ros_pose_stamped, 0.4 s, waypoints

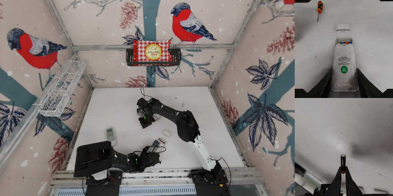R 308 76 40, -17 26 -95, 51 -80 -31, 9. L 146 6 16, 60 -47 -65, -62 -78 -1, 54. Camera -117 55 875, 64 -1 -77, -1 -100 0
right_pose: {position: {x: 0.3081, y: 0.0760, z: 0.0405}, orientation: {x: -0.948, y: -0.278, z: 0.045, w: 0.149}}
right_gripper: {position: 0.0093}
left_pose: {position: {x: 0.1464, y: 0.0061, z: 0.0162}, orientation: {x: 0.856, y: -0.302, z: 0.397, w: 0.135}}
left_gripper: {position: 0.0543}

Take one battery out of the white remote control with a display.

right_pose: {position: {x: 0.3158, y: 0.0675, z: 0.0194}, orientation: {x: -0.954, y: -0.271, z: 0.039, w: 0.119}}
right_gripper: {position: 0.0012}
left_pose: {position: {x: 0.1464, y: 0.0061, z: 0.0162}, orientation: {x: 0.857, y: -0.301, z: 0.397, w: 0.135}}
left_gripper: {position: 0.0398}
